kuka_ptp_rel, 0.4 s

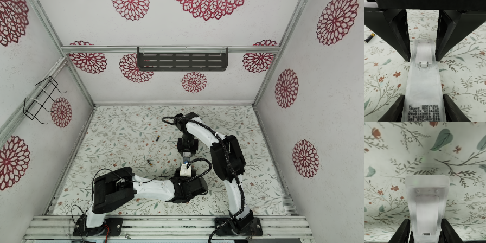R joints 31 122 102 -78 -7 36, 318 -86 79, -14 4 -99, -9 -100 -3, 42. L joints -74 118 69 -11 -55 -54, 246 -81 63, 87 -7 -49, -9 -100 -1, 49. Camera -127 -62 887, 64 0 -77, 0 -100 0

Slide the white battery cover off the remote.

R: PTP_REL {A1 -0.03, A2 0.16, A3 -0.04, A4 0.45, A5 -0.06, A6 -0.01}
R: GRIP(22.5)
L: GRIP(5.9)
